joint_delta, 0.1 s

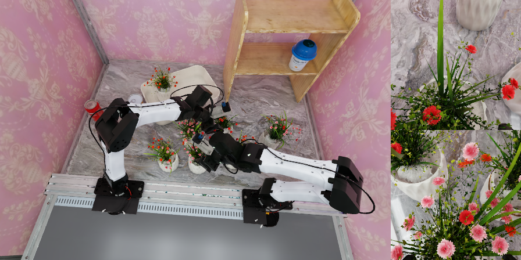R joints 67 60 36 -21 2 0, 129 -25 132, 30 63 -72, 91 -42 1, 66. L joints -46 108 75 -15 26 24, 282 -99 120, 9 -74 -67, -99 -15 3, 65. Camera -193 -15 902, 49 2 -87, 7 -100 1

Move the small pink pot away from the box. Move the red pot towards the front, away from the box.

R497541482557496498501 L490530515536475481501
